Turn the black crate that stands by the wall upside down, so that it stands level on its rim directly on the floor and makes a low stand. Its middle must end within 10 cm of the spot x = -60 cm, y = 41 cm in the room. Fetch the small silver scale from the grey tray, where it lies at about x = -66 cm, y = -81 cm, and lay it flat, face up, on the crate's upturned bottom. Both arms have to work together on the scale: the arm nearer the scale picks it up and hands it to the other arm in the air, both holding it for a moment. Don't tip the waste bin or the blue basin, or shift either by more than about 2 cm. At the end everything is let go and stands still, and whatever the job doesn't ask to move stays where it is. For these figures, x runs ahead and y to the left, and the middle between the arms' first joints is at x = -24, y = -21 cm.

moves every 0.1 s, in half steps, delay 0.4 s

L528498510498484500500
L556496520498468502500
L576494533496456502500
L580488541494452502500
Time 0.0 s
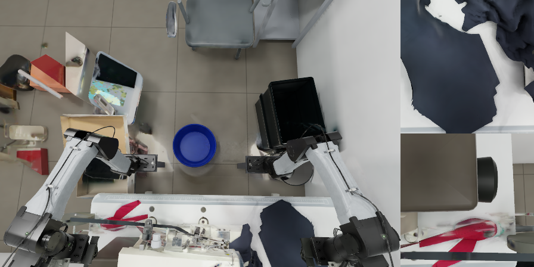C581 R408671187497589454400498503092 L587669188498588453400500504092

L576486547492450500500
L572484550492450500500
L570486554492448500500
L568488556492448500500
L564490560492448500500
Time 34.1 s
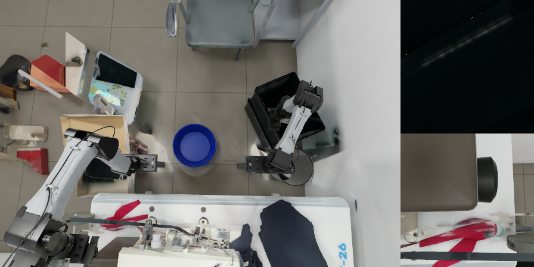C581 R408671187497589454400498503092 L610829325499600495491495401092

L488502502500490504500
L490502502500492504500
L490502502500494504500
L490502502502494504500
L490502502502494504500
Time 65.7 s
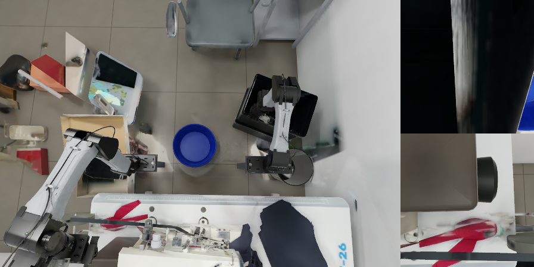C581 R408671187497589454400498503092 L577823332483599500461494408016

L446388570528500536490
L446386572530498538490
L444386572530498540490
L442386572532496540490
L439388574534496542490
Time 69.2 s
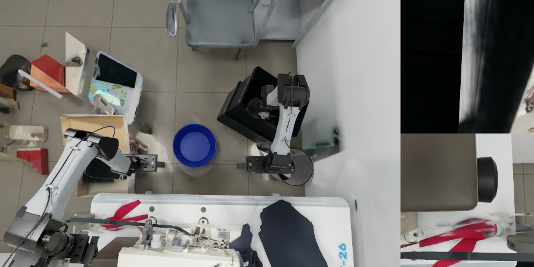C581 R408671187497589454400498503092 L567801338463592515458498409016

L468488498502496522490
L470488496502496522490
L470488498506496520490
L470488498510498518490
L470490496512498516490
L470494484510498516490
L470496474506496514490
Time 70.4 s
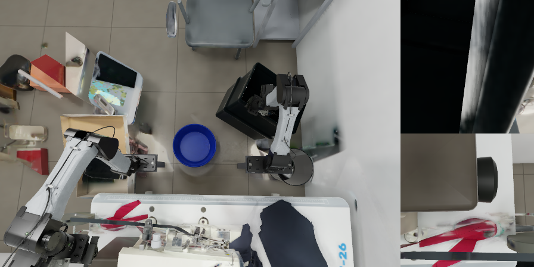C581 R408671187497589454400498503092 L566799344462589525459508409016

L506504486494508498490
L508506484494508496490
L508506484492508496490
L508506484492508496490
L506504486492508498490
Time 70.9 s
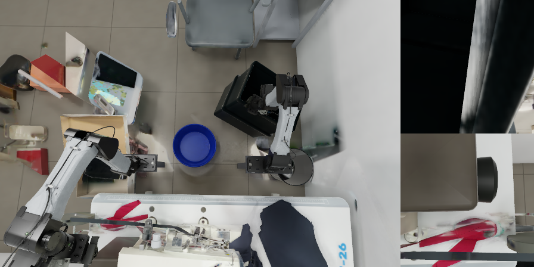C581 R408671187497589454400498503092 L565798344460588526462510408017

L506502490492508498490
L504500494490508500490
L502496496490508502490
L500490504488508504490
L498486508488508506490
L494480512486510508490
L490476514486510512490
L486470516486512514490
L484466518486512516490
L482462520486512518490
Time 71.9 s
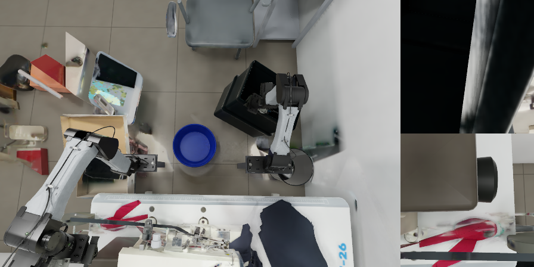C581 R408671187497589454400498503092 L564798346460589524463508407017

L478460522484512520490
L476456524486514522490
L476454524486514524490
L476454524486514524490
L474452526486514526490
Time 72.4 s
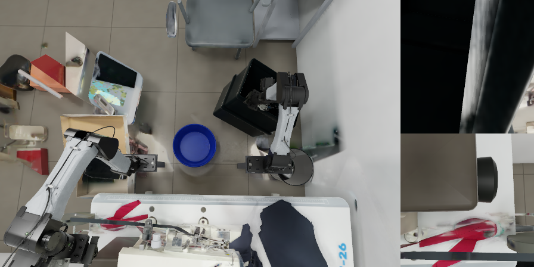C581 R408671187497589454400498503092 L564796350458589520464504407016

L474454528486516526490
L476454530486516526490
L476454530486516526490
L478456528486516526490
L480462524486516524490
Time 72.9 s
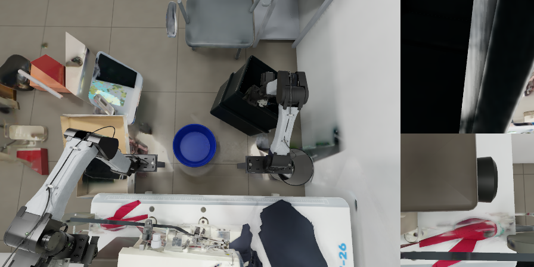C581 R408671187497589454400498503092 L562793354454587517464499407016

L484466522486516520490
L490472518484514518490
L494476516484514514490
L496484510486514512490
L500490504486514508490
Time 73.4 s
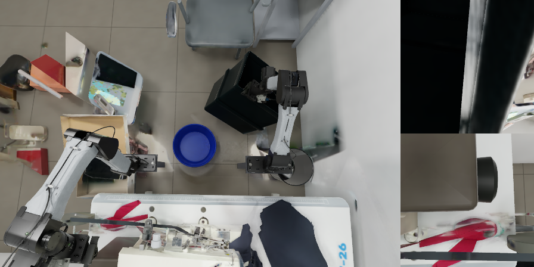C581 R408671187497589454400498503092 L559788359447583516463494407016

L502494502486514506490
L504494502486514506490
L504494502486514506490
L504494502486514506490
L504496502486514506490
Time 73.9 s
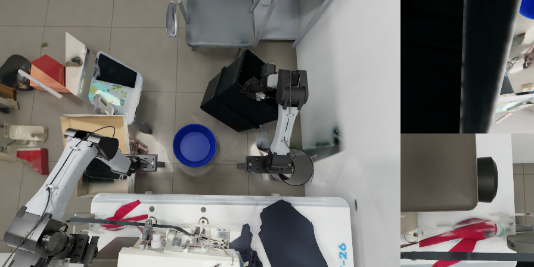C581 R408671187497589454400498503092 L557785362442580516463492407015

L502498498488512506490
L502500494490510506490
L502502492492508504490
L502502492494504504490
L500502492494502502490
L498502492
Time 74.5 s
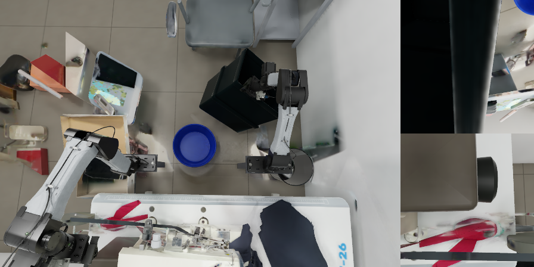C581 R408671187497589454400498503092 L557784363442580516460489409015

L498504492
L500504492
L500506492
L500506492
L498504496498502502490
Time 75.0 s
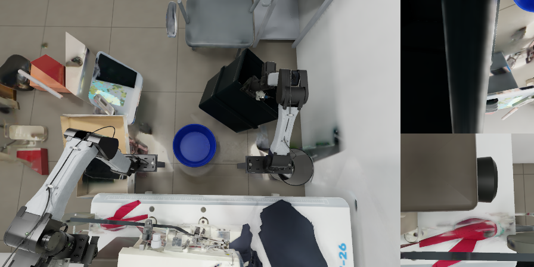C581 R408671187497589454400498503092 L557784363442580515459487410015

L498502500
L496500504500500504490
L494498508500500506490
L492496516502500508490
L490494520502500512490
L486490526504498514490
L482488530506496518490
L478486532508494520490
L476484532510494520490
L476484532512492520490
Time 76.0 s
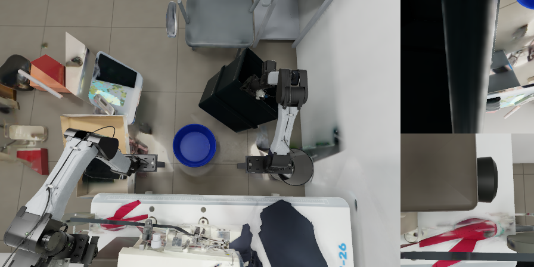C581 R408671187497589454400498503092 L557784365441579515457486411015

L474484534514492522490
L468486534516488526490
L464488532518486528490
L460492528520484532490
L458494526522484534490
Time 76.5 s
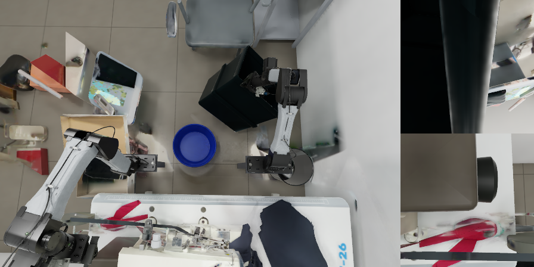C581 R408671187497589454400498503092 L557783370439577516455483412015

L462498510524482536490
L466502498526480538490
L468506482526480538490
L470510470528478538490
L466514454528474536490
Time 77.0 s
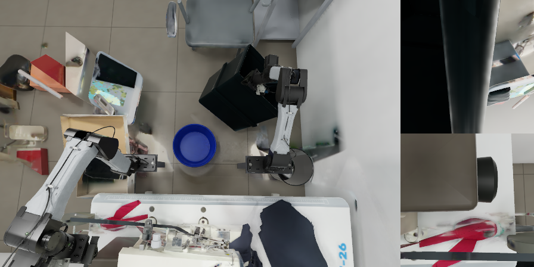C581 R408671187497589454400498503092 L559783373438577517454481413015

L464516446528472536490
L462520438528470534490
L460524430526466532490
L459528422526464532490
L457532416528462530490
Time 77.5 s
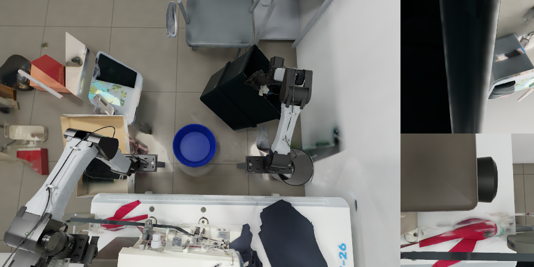C581 R408671187497589454400498503092 L564782372436574521450481416015

L455536410526462530490
L453540408526462528490
L451544404526462528490
L449546402524462528490
L449550398524462528490
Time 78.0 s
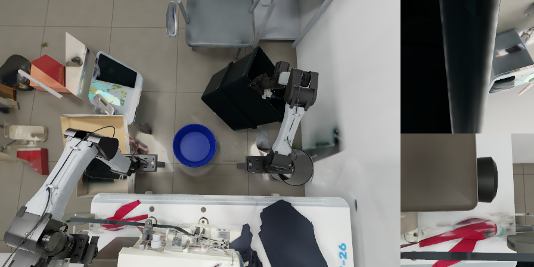C581 R408671187497589454400498503092 L568781368434571524450482416015

L447554396522462526490
L445558392522462526490
L443562390522462526490
L441566386520464526490
L441570384520464526490
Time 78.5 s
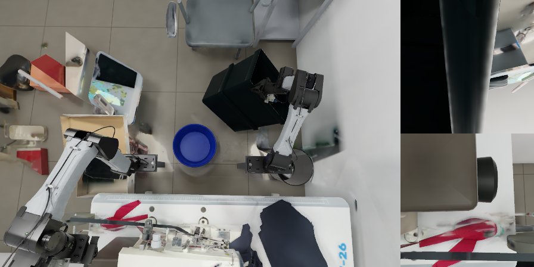C581 R408671187497589454400498503092 L572781362432569525452484414015

L437570394518464526490
L433572392516464524490
L429572400516464524490
L425572401516464524490
L427574397516464524490
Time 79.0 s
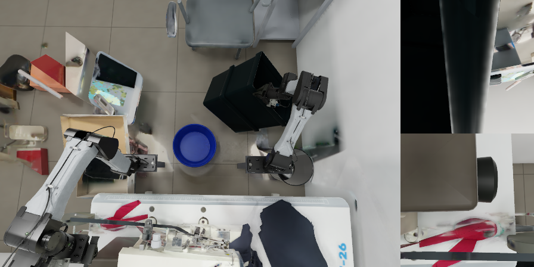C581 R408671187497589454400498503092 L574782356430567526455487412015

L425574399514464524490
L423574399514464524490
L421572405514466522490
L421572405514466522490
L421572405512466522490
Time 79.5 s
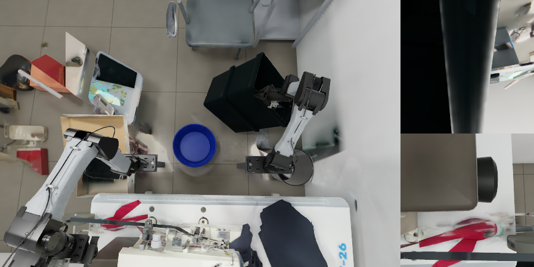C581 R408671187497589454400498503092 L576782354429566526455488411015

L423574401514466524490
L425574401514466524490
L425574403514466524490
L423574405512466524490
L421574407512466522490
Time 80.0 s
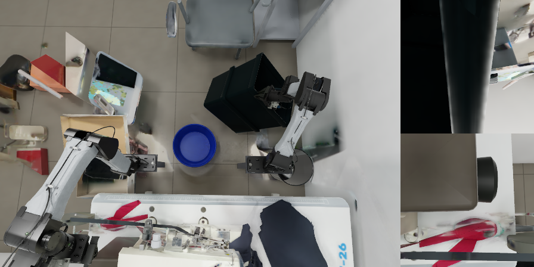C581 R408671187497589454400498503092 L576782353429566526456488411015

L421574407512466522490
L421574407512468524490
L421574407512468524490
L421574407512468524490
L421574407512468524490
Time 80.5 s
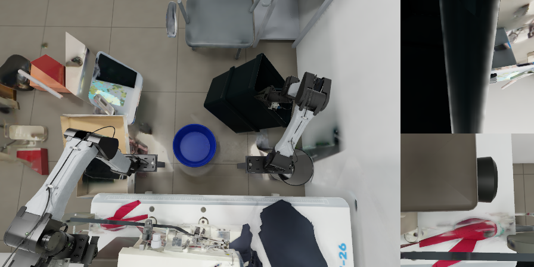C581 R408671187497589454400498503092 L576782352429565526457489411015

L421574407512468524490
L421574407512468524490
L421574407512468524490
L421574407512468524490
L500500500500500500490
hold
L494500508
L492502504
L492502500
L492504496504494500490
L492504496504494500490
L490504496504494500490
L492500496504494500490
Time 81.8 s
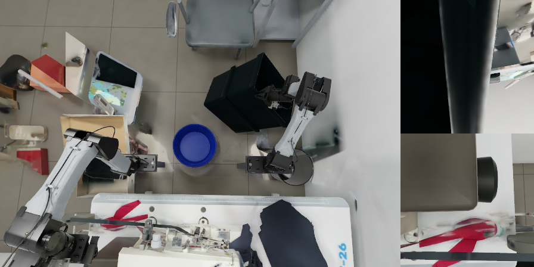C581 R408671187497589454400498503092 L577782354430566527455487412015

L492496496504494500490
L492492496504494500490
L492488496504494500490
L492482496504494500490
L492476496504494500490
L492470498504494500490
L494464498
L494458502
L496452504
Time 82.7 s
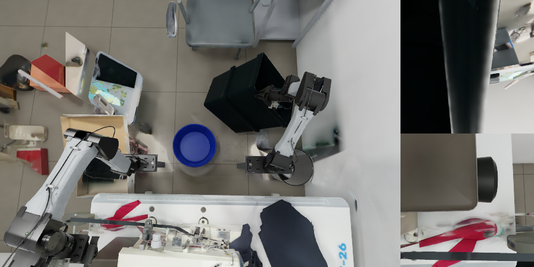C581 R408671187497589454400498503092 L576782354430566526455488411015

L492452510
L490452516506500502490
L482452522506500504490
L478452530508500504490
L470450540508500506490
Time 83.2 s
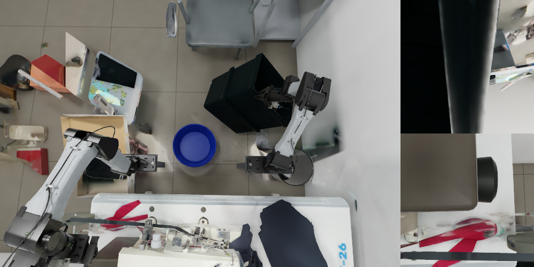C581 R408671187497589454400498503092 L576782352429567524458488410015

L464450548508500508490
L458450554510500510490
L456448558512498512490
L454448562514498514490
L452448564518496516490
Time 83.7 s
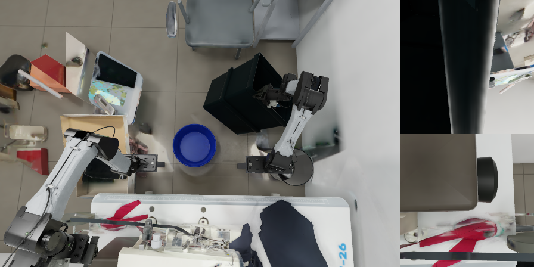C581 R408671187497589454400498503092 L573782354430568522458486410015

L452450568520492516490
L450452570524490516490
L449454574526490514490
L448454572526488516490
L444454570526486516490
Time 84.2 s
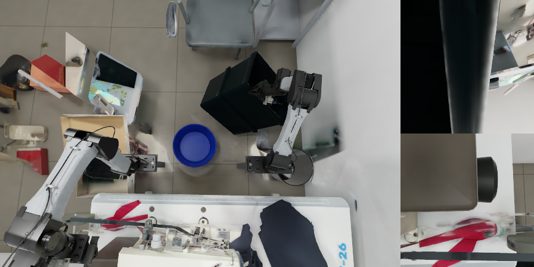C581 R408671187497589454400498503092 L567781359431570521455482412015

L444454570526486516490
L442456566526484518490
L444456562526484518490
L446456556528482518490
L448458548528482518490
